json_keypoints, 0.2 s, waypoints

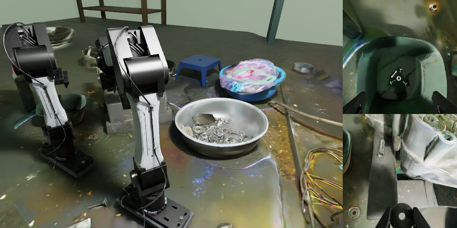R 264 168 212, 55 47 -69, 72 -68 11, 29. L 172 466 176, 34 44 -83, 80 -59 1, 88. Camera -295 -432 565, 73 45 -52, 53 -85 0
{"right": {"points": [197.8, 111.5, 295.4, 245.9, 184.6, 209.7, 281.3, 151.3, 215.2]}, "left": {"points": [131.8, 412.3, 275.2, 215.5, 433.6, 176.0, 129.1, 497.5, 175.1]}}

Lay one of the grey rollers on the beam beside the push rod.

{"right": {"points": [196.6, 139.2, 302.6, 241.2, 216.8, 219.8, 275.3, 189.8, 224.4]}, "left": {"points": [131.9, 412.4, 275.3, 215.5, 433.8, 176.2, 129.3, 497.5, 175.1]}}
